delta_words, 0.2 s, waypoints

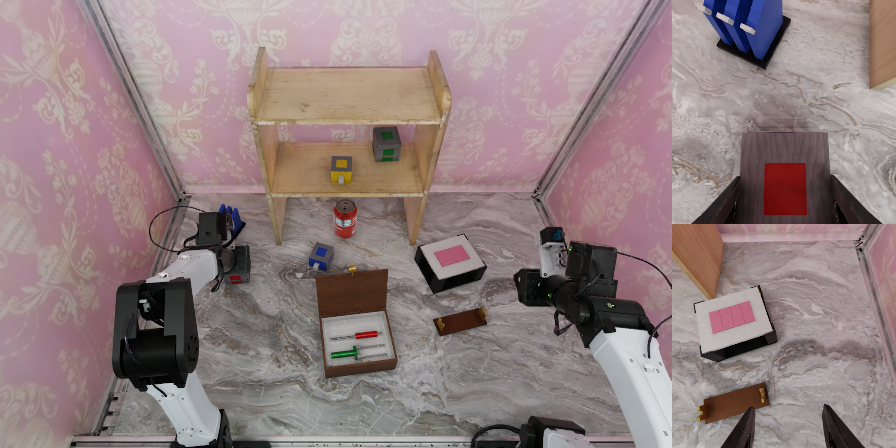R 399 684 416, 0 71 71, 100 1 -1, 49. L -270 816 552, -4 84 54, 100 0 8, 61. Camera 883, 0 77 64, 100 1 0

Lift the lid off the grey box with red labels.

R right 0 tipaway 0 open 1 L up 21 away 3 tipaway 2 close 4
